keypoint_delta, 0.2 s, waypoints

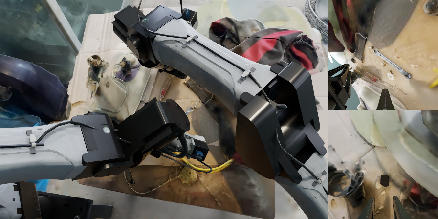R 7 517 361, 33 83 46, 85 -5 -52, 28. L -33 502 193, 29 77 57, -36 64 -68, 0. Camera 559, -7 92 40, 100 8 0

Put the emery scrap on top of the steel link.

R507502508505493511510493502 L500500500500500500500500500
